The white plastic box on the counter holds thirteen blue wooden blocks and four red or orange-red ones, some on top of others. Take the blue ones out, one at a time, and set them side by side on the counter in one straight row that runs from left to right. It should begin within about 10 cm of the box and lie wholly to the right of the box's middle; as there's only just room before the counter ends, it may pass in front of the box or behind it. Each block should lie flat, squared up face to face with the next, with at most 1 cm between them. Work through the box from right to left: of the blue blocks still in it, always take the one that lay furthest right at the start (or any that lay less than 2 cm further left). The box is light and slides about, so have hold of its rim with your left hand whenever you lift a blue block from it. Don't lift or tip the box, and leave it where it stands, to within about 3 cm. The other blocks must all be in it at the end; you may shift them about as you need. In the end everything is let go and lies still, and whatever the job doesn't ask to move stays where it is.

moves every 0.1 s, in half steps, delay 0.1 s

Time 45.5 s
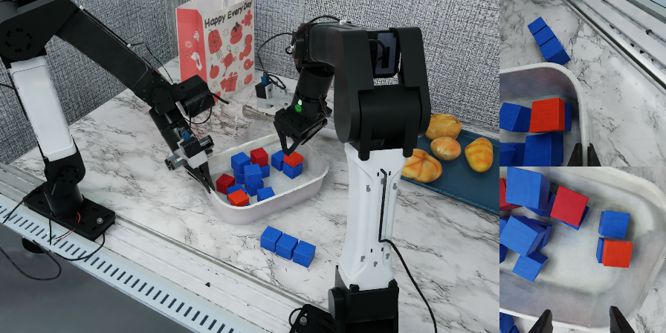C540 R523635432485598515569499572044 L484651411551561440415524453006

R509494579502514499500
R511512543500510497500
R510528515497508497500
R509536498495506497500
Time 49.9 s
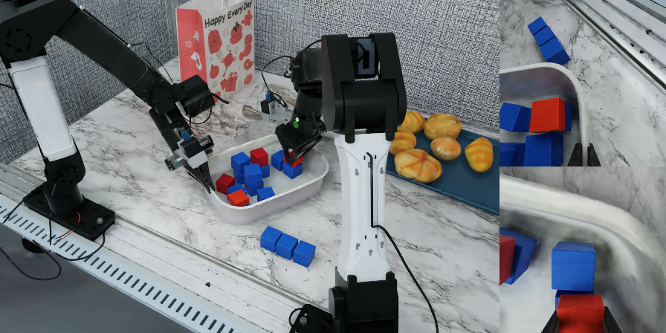C540 R526653441487598516573499568030 L484651411551561440415524453006

R497456500
R482446476506500500490
R466446450510500502490
R461480426507500502490
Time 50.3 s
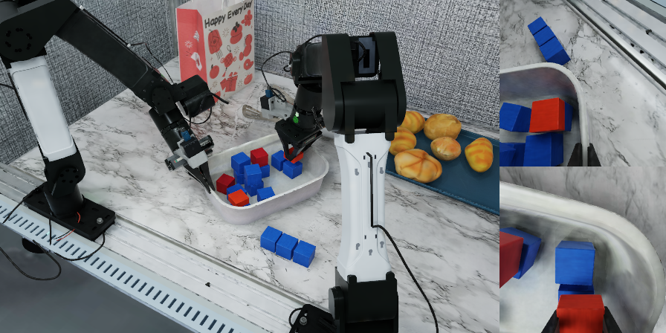C540 R524651438487598514573500569030 L484651411551561440415524453006

R459502427510502502490
R476528463510506502490
R492546491510508502490
R499534514511508501490
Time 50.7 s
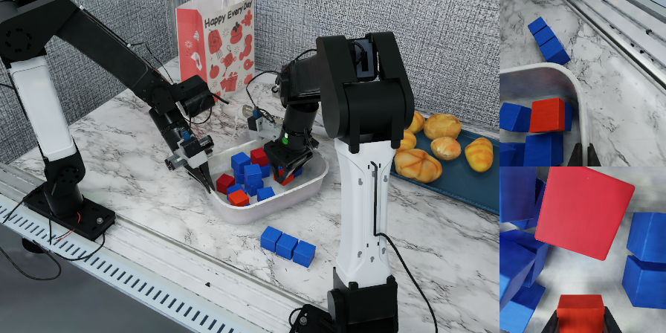C540 R519656426486599510571502571030 L484651411551561440415524453006

R500530518511506501490
R502528512508506501490
R502526506504506499490
R504516505504506499490
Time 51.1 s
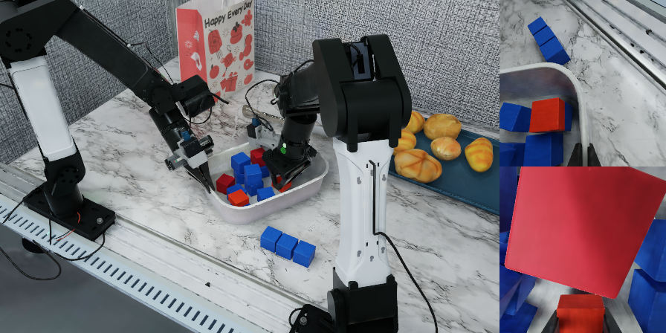C540 R519660427486598513571501570030 L484651411551561440415524453006

R504506507504504499490
R504502505504504499490
R504502502
R504502502
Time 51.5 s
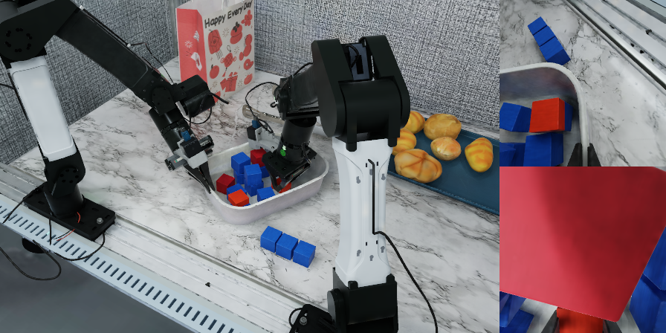C540 R518661428486598514571501570030 L484651411551561440415524453006

R506502500
R504502499
R504502499
R504502499
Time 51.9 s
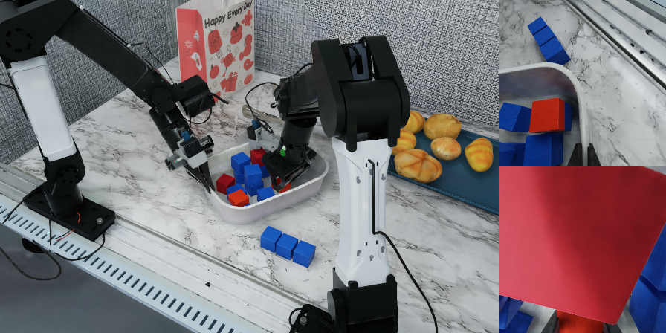C540 R518661428486598515572500569030 L484651411551561440415524453006

R504502499
hold
hold
hold
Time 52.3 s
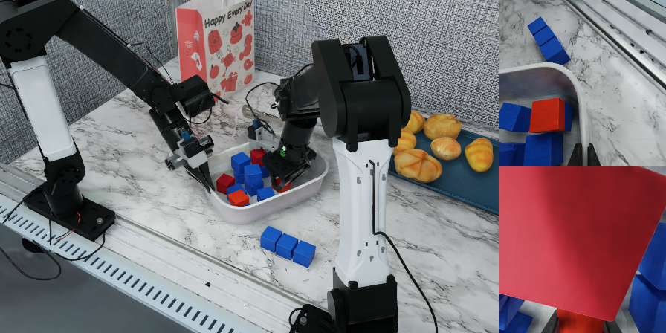C540 R518661428485598515572500569030 L484651411551561440415524453006

R502502499500500500514
R502502499500500500512
R502500499500500500509
R500496503
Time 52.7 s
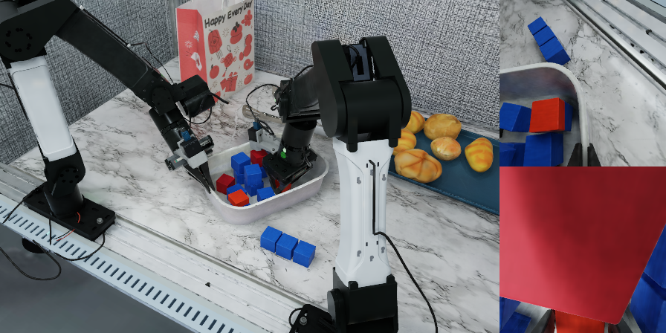C540 R519662427486598515573499569041 L484651411551561440415524453006

R500496503
R500496503
R504474492496500498500
R504454481490500498500
R506416482488502495500
R504382489490502495500
R504366507494502492500
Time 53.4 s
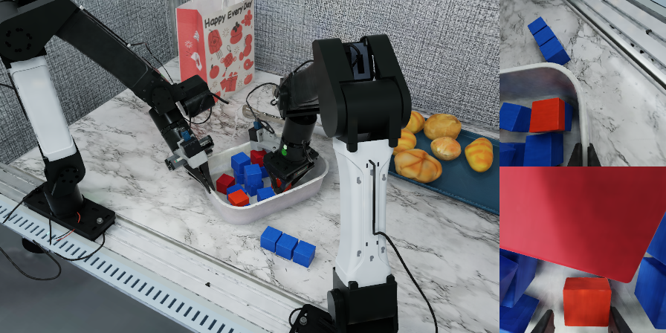C540 R520656426489599509573502568041 L484651411551561440415524453006

R505370512492502491500
R514400522488502489500
R523432527481504487500
R528476536480504488500
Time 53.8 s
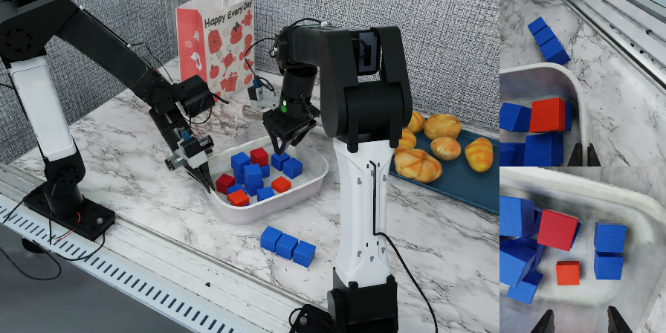C540 R520636435493599512574497567041 L484651411551561440415524453006

R533500542484502490500
R527518519486500493500
R516526500490498495500
R506526485493496498500
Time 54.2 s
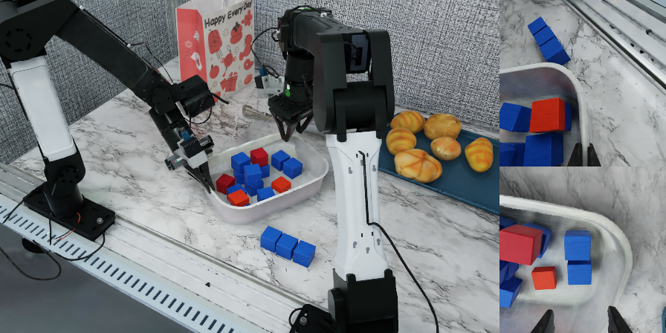C540 R524638442497600508576497565041 L484651411551561440415524453006

R500528484494494500500
R498518491497494500500
R497502503
R497494505
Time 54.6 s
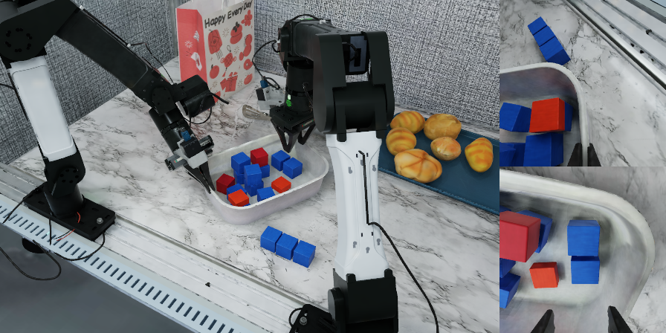C540 R525642439498600503576499565041 L484651411551561440415524453006

R497494503
R496496501
R496494501
R496496501
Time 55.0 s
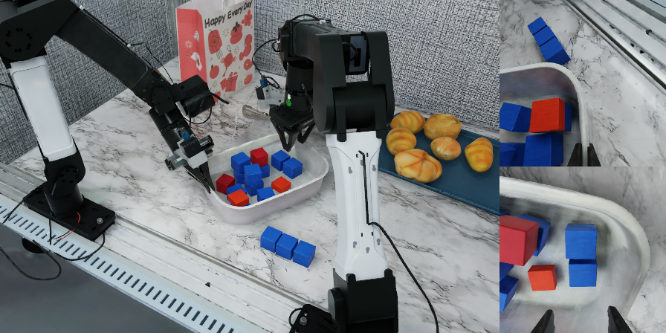C540 R525642440498600504576499565041 L484651411551561440415524453006

R497496500
R498496501
R498496501
R498496501
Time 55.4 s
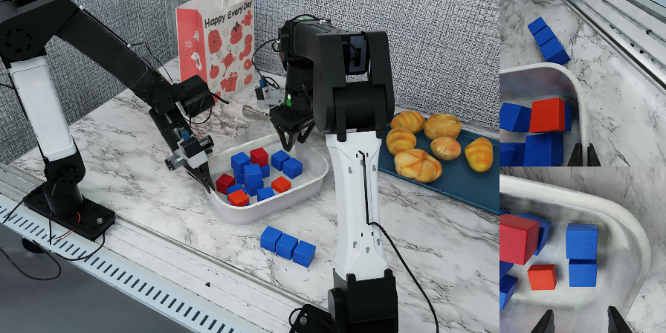C540 R525642440498600504575499566041 L484651411551561440415524453006

R498496501
R498496501
R498496501
R500522506
R503548510504502502500
R503570503
R502584496498500501500
R501566502
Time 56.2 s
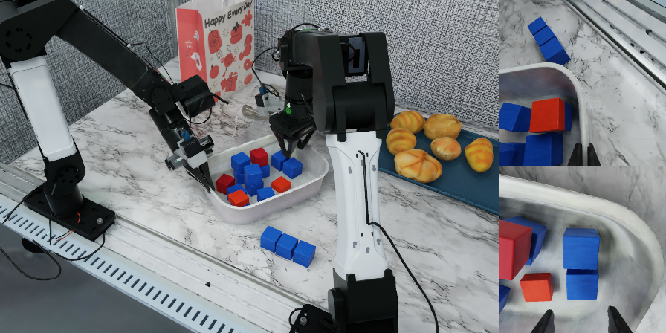C540 R525650439498600504575499567041 L484651411551561440415524453006

R501550507
R500546506
R502548499
R502546493494502500500
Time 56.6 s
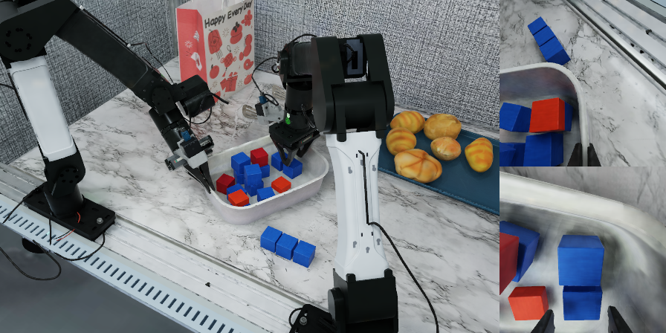C540 R525654440497600507574497567041 L484651411551561440415524453006

R502544493493502501500
R502538490493502501500
R502532490493502501500
R504530489493502501500
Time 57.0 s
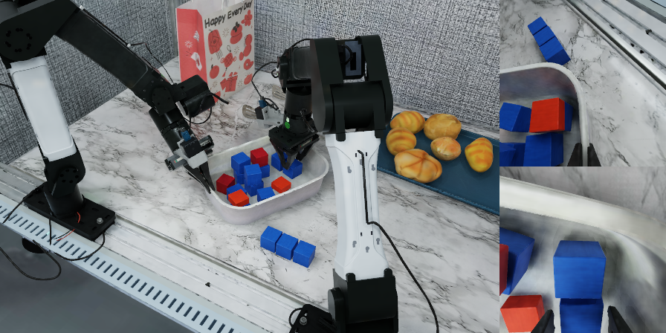C540 R525656440497600507574497567041 L484651411551561440415524453006

R504528489493502501500
R502528487493502501500
R502528487493502501500
R502524490493502501500
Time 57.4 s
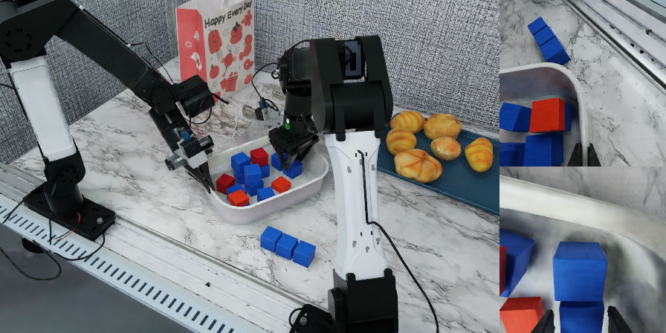C540 R525657440497600506574498567041 L484651411551561440415524453006

R503514495
R502504499
hold
hold
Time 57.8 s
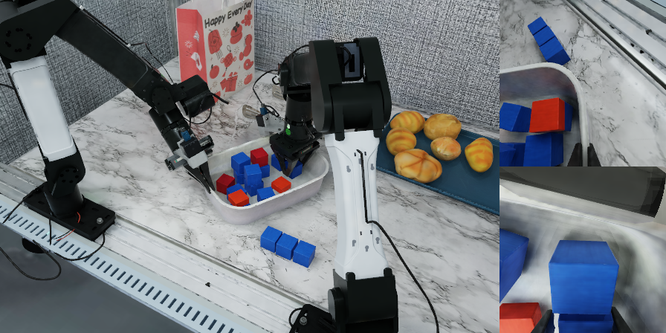C540 R525659439497600504575500566041 L484651411551561440415524453006

hold
hold
hold
R500498500500500500475
R500498500500500500475
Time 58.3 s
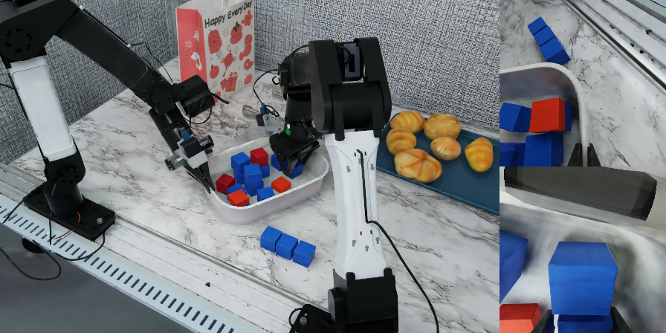C540 R525659439497600504575500566030 L484651411551561440415524453006

R500498500500500500486
R498498501502500499486
R498498501502500499486
R500488497499500498490
R502478490496500498490
R501458489
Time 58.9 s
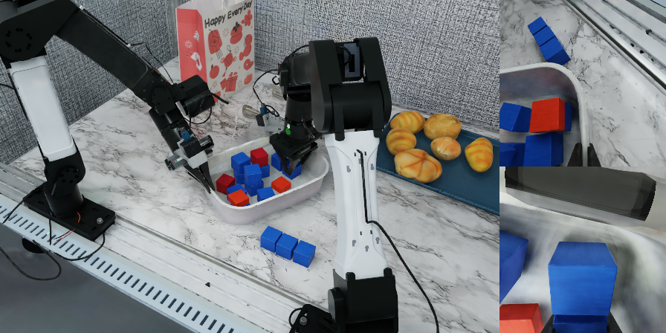C540 R525659439497600504575500566030 L484651411551561440415524453006

R502438487494500500490
R500404500503500500490
R498378510508500501490
R505380475511494501490
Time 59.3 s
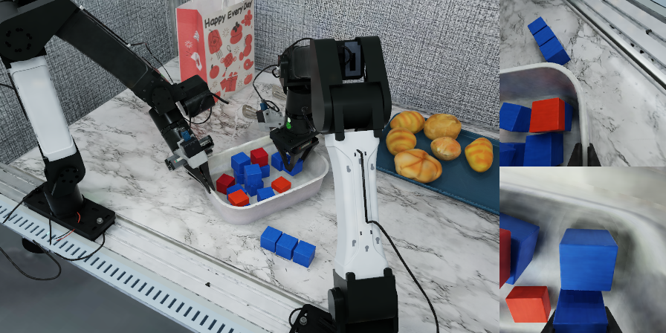C540 R525652439497600501575501566030 L484651411551561440415524453006

R513390434511490501490
R519424389504484499490
R523454373502478499490
R525478366500474500490
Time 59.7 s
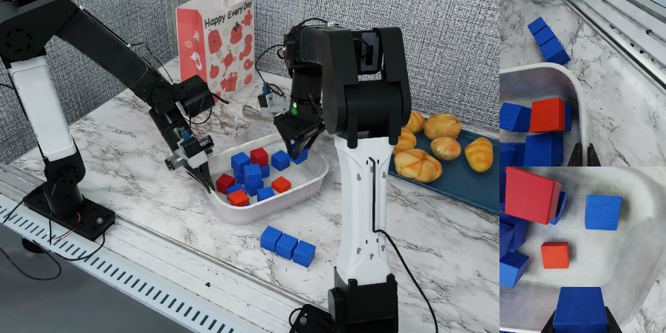C540 R527640425497600503572500569030 L484651411551561440415524453006

R527488365502470499490
R526488360506466500490
R528486356508462501490
R526496357510464502490
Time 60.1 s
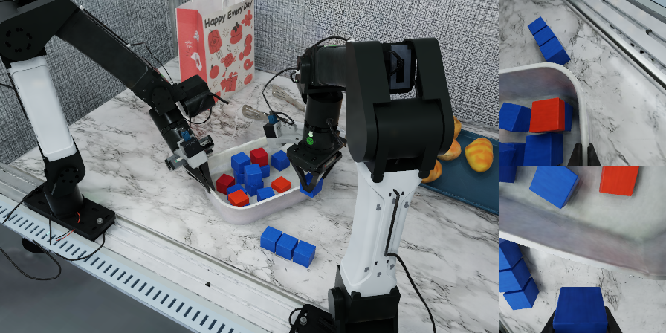C540 R532641399497600500562502578030 L484651411551561440415524453006

R527506362507466502490
R519516392507472502490
R514520417507476502490
R507526455506484500490
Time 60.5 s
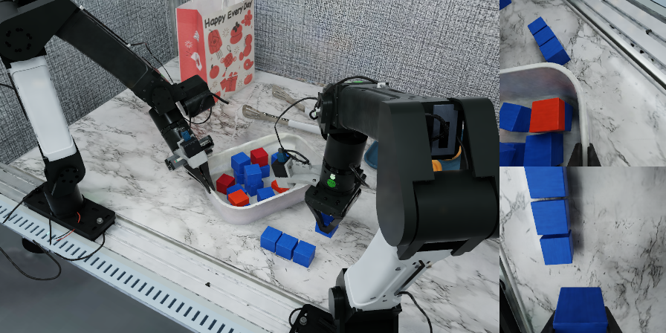C540 R536643378497600502552500585030 L484651411551561440415524453006

R503532479504488502490
R500528497503492500490
R500524503503494500490
R500514506
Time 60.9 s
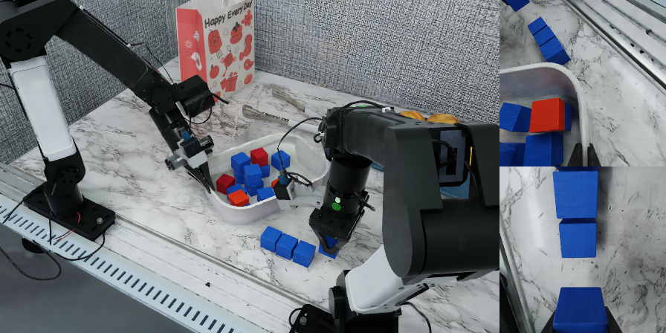C540 R537648374497600502550500587030 L484651411551561440415524453006

R498508504
R498502504
hold
hold
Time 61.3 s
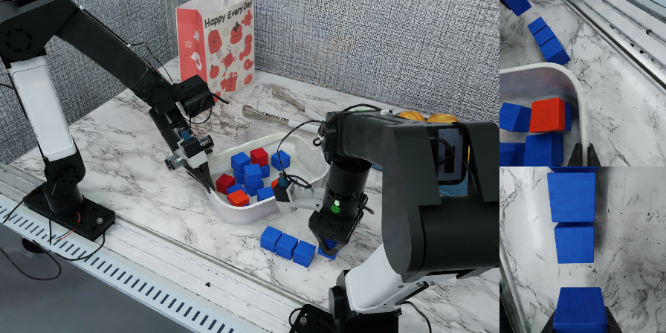C540 R537649375496600503550499587030 L484651411551561440415524453006

hold
hold
R497518503503496500490
R492538506504498502490
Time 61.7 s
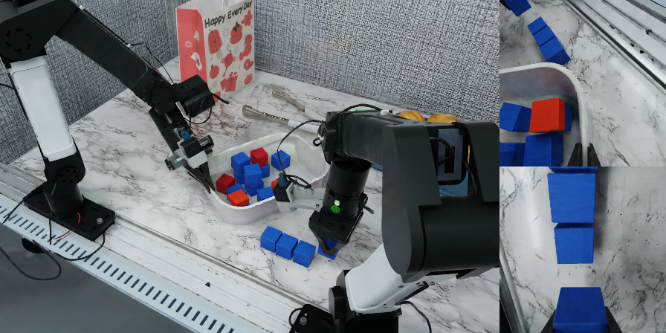C540 R537650375496600503549499587030 L484651411551561440415524453006

R488550508
R483550511
R485536516504502502490
R489528515504504502490
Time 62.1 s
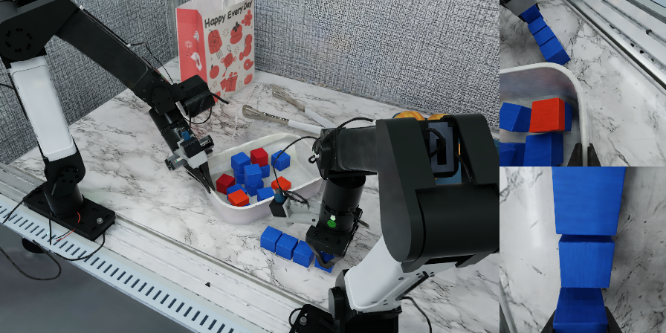C540 R535658373497600501546500589030 L484651411551561440415524453006

R493518514504506502490
R496516508504504502490
R497508505
R495504504
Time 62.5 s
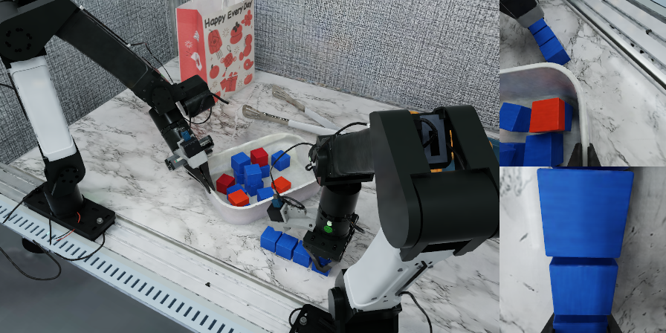C540 R535660374497600502547500588030 L484651411551561440415524453006

R497504500
R497504500
R497504500
R497504500
R497504500
R497504500
R497504500
R497504500
R497504500
R497504500
R497504500
R497504500501502502515
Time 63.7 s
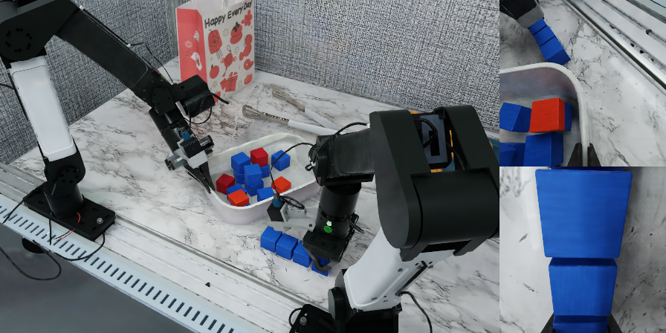C540 R535660374497600502547500588030 L484651411551561440415524453006

R497504500501502502515
R497504500500502500512
R498496504
R500496506
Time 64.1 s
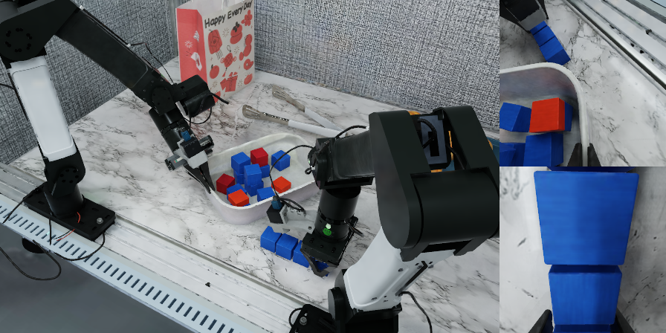C540 R534662374496600503548499588044 L484651411551561440415524453006

R501496504
R503470495496500498500
R504446486492500499500
R494410508496510498500
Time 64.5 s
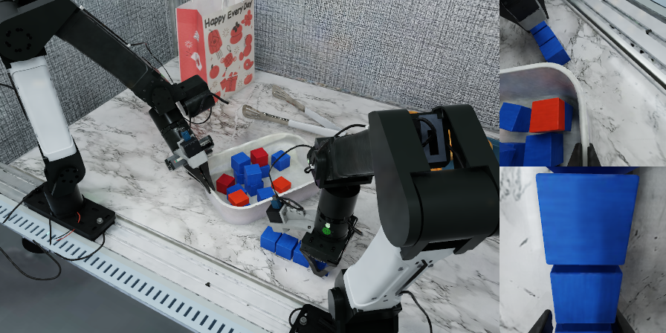C540 R534659374496600502548500588044 L484651411551561440415524453006

R485386529502518499500
R462392564500542500500
R447408586497564500500
R438442603492584499500
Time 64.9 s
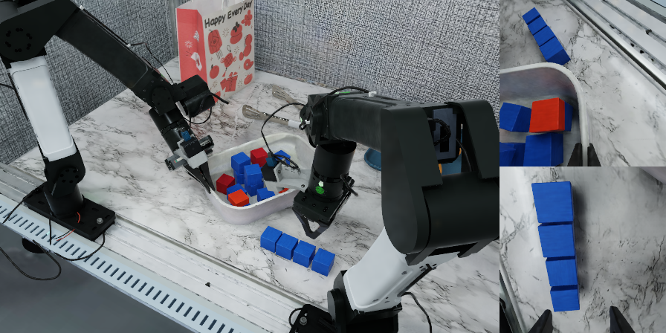C540 R528641387495600507559497581044 L484651411551561440415524453006

R435462615490596498500
R439478614493594498500
R445486612497588497500
R457492592500568497500
